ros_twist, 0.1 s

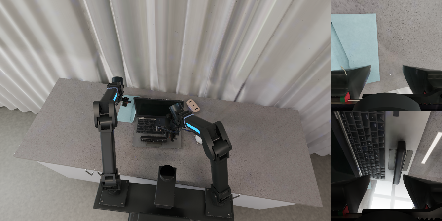R 346 33 129, 9 46 -89, -99 -5 -12, 62. L 520 370 98, 23 26 -94, 3 96 28, 61. Camera -129 14 1128, 52 3 -86, 9 -100 2

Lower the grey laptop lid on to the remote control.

right_twist: {linear: {x: 0.066, y: -0.032, z: 0.088}, angular: {x: -0.16, y: -0.32, z: -0.01}}
right_gripper: {position: 0.064}
left_twist: {linear: {x: 0.000, y: 0.000, z: 0.000}, angular: {x: 0.00, y: 0.00, z: 0.00}}
left_gripper: {position: 0.060}
